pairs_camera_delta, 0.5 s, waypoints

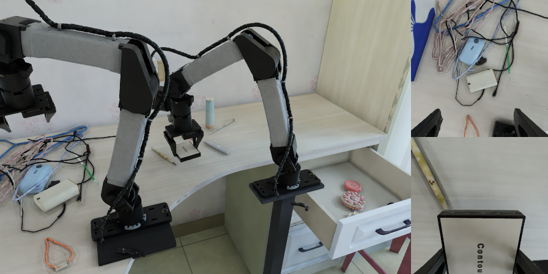R -67 42 1020, 4 83 55, 91 -26 33, 71. L -424 -34 740, -26 55 79, 83 -29 47, 81. Camera 605, 0 -86 -50

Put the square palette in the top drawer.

R: position x=+202 y=-55 z=+42 rotation rx=+4.5 ry=+27.6 rz=+20.3 grip=-13 | L: position x=+0 y=+0 z=+0 grip=+1
